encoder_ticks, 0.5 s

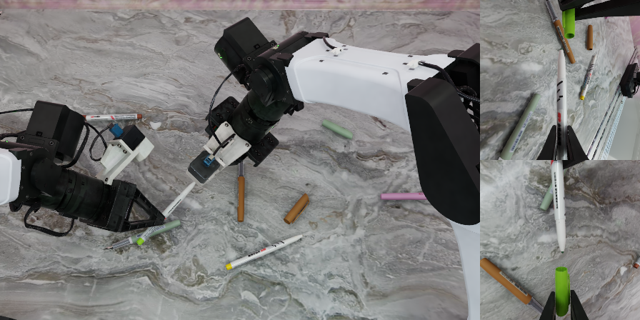R joints 40 122 92 -43 -24 -102, 313 47 68, -6 49 -87, 58 73 36, 13. L joints -11 81 33 -26 47 6, 211 137 66, 4 -75 -66, -41 -62 67, 9. Camera -111 0 724, 54 2 -84, 2 -100 -1
2500,3433,3093,1559,1770,889,13,1920,2972,2425,1754,2582,2112,9

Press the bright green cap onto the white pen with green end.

2500,3440,3102,1555,1770,889,0,1920,2969,2431,1753,2586,2114,0
